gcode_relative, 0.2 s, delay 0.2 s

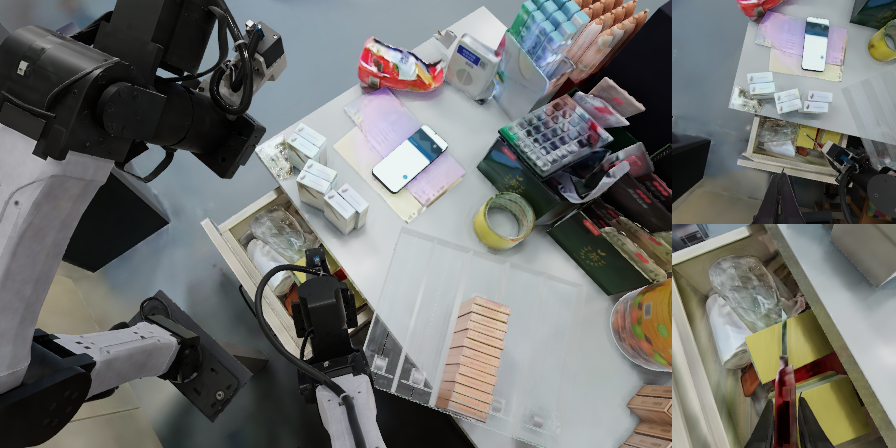R 233 106 456, 39 49 -78, 77 -63 -2, 16. L 285 247 760, 46 -4 -88, -2 -100 4, 0. Camera 150 -1 1218, 25 20 -95, 64 -77 0

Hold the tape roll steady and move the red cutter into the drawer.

T1 G91 G1 X0.1 Y1.9 Z-9.5 A-0.1 B0.0 C0.4 S11.2
T2 G91 G1 X-0.1 Y-0.4 Z0.1
